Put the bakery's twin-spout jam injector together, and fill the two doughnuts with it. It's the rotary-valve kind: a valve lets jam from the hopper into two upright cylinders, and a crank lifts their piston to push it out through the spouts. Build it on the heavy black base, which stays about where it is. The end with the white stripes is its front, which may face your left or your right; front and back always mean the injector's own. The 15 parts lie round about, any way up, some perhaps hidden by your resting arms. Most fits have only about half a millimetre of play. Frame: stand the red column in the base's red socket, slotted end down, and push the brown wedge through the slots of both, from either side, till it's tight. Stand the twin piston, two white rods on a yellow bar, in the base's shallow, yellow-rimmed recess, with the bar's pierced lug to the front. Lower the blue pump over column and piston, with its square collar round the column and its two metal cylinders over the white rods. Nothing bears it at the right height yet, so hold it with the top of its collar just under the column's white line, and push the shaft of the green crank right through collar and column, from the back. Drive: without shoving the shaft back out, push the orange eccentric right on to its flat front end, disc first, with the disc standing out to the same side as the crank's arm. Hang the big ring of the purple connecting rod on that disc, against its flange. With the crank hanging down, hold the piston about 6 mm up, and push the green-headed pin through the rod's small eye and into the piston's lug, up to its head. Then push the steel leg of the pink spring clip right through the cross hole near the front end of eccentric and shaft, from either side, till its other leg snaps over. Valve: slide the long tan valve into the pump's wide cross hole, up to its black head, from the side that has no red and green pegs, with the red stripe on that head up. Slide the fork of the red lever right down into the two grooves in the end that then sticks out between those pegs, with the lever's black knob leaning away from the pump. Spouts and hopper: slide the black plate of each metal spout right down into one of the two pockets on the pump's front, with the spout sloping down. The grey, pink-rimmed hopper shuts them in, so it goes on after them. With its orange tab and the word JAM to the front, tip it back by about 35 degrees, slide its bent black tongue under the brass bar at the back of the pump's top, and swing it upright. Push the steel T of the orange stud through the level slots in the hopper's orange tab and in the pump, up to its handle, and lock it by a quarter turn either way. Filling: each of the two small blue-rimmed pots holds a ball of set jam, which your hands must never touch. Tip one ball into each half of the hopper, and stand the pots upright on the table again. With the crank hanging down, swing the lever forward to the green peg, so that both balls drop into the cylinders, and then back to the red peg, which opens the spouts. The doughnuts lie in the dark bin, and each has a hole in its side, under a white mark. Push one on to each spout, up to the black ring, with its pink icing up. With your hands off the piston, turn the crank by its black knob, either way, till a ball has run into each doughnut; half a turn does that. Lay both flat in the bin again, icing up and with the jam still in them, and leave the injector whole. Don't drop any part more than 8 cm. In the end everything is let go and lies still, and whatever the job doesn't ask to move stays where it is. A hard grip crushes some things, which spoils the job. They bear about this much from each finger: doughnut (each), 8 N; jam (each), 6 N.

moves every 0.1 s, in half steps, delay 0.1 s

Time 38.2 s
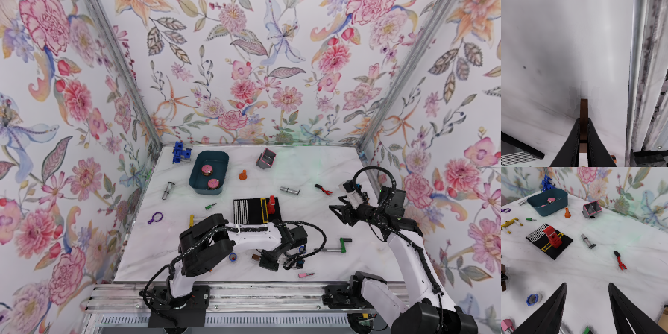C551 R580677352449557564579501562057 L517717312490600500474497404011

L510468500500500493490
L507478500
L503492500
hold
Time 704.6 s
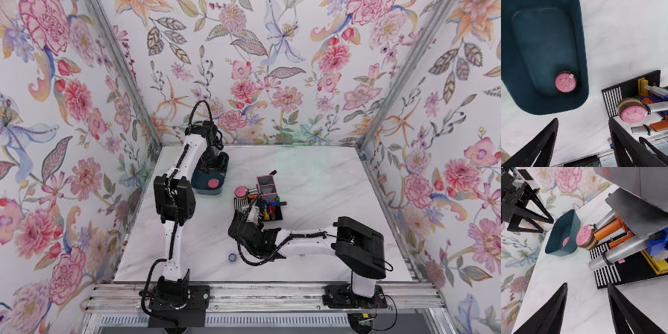C551 R494693350474547584584555495055 L465687392515599507595488472071

L491516527512562499500
L492516526512562499500
L491516524510562497500
L493516523510562497500
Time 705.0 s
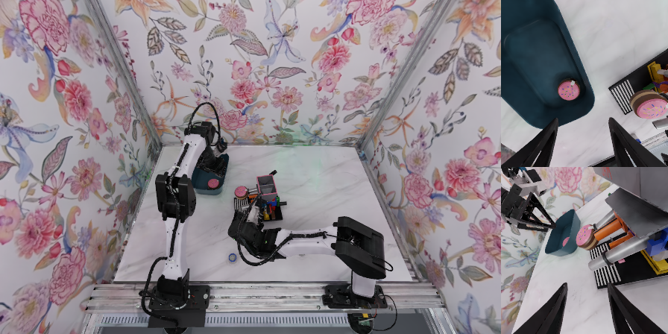C551 R494693350474547584584555495055 L463690395515599505584490447071

L493518523512562496500
L492520519510560497500
L492520519511560494500
L491520522511560494500
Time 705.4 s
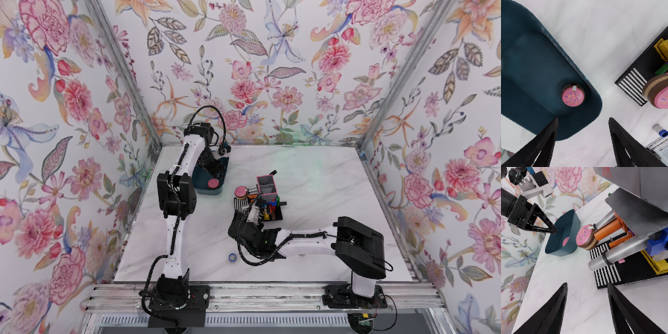C551 R494693350474547584584555495055 L461694397516599502567491426071

L492520519510560493500
L492518519510560493500
L491518514510560493500
L493516513511560492500
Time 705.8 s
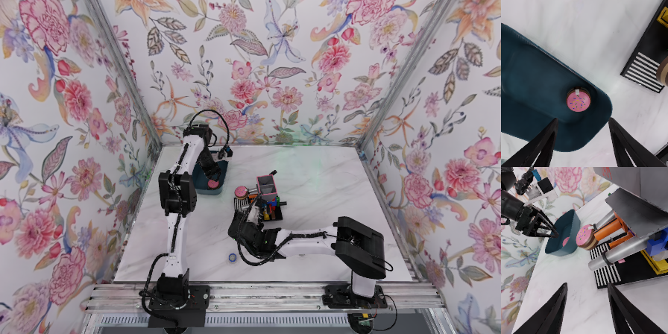C551 R494693350474547584584555495055 L459698399517599500545492411071

L490516510510558490500
L490516510510556490500
L490516510510554490500
L489514508510554490500
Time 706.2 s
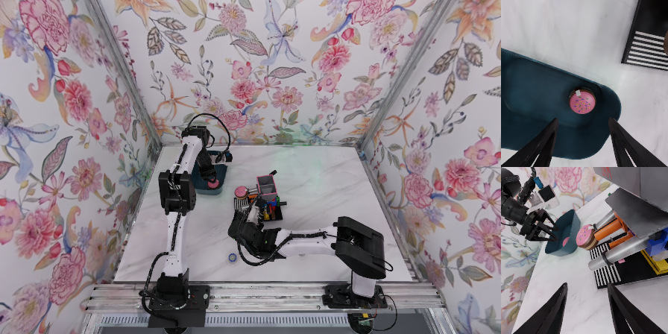C551 R494693350474547584584555495055 L457701400518598498521494402071

L494508509509540488500
L493504508509538488500
L492504506509538488500
L494504505507532490500
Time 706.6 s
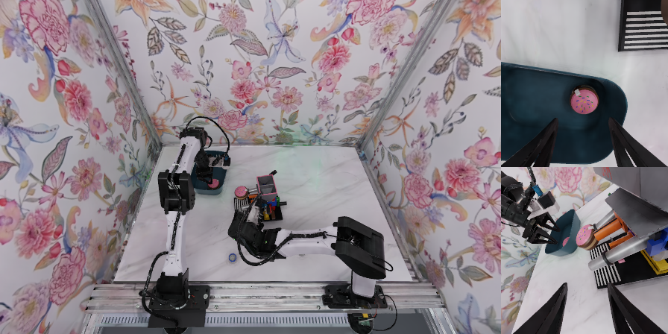C551 R494693350474547584584555495055 L456702400520598496502496400071

L492506503507534490500
L490506503506534488500
L492504503506530488500
L495502504504522489500
